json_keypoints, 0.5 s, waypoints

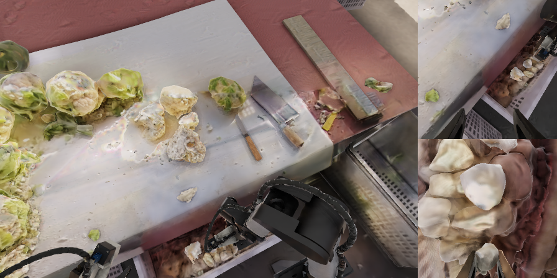R 185 -84 -134, 0 23 -97, 100 -1 0, 25. L 231 223 128, 41 -49 -77, -77 -64 0, 57. Camera 160 26 746, 41 -19 -89, -41 -91 1
{"right": {"points": [184.7, -111.8, -17.0, 162.7, -84.1, -133.8, 207.6, -84.7, -133.8]}, "left": {"points": [182.1, 282.3, 219.9, 201.8, 198.7, 127.7, 260.8, 247.9, 127.7]}}

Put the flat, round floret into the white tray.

{"right": {"points": [190.0, -112.1, -24.0, 160.8, -81.9, -140.0, 217.9, -82.2, -140.4]}, "left": {"points": [182.0, 282.3, 219.9, 201.5, 198.4, 127.8, 261.0, 248.0, 127.9]}}
